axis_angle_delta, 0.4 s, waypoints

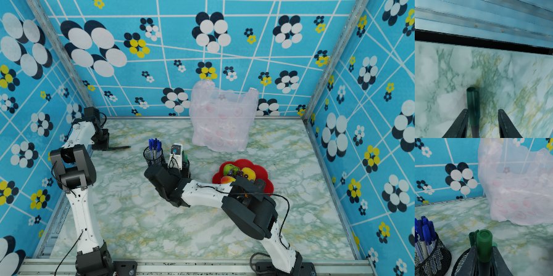R 382 70 164, 96 -12 -24, -14 -99 -7, 16. L 536 466 34, 28 15 -95, 95 12 30, 33. Camera -112 -46 885, 63 1 -77, 1 -100 -1

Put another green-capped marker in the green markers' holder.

right position: -0.7 0.4 -3.9; rotation: -0.98 -0.19 0.09 1.4; gripper: 3.3
left position: -1.3 -0.4 -3.7; rotation: -0.22 0.96 0.17 4.8; gripper: 1.6
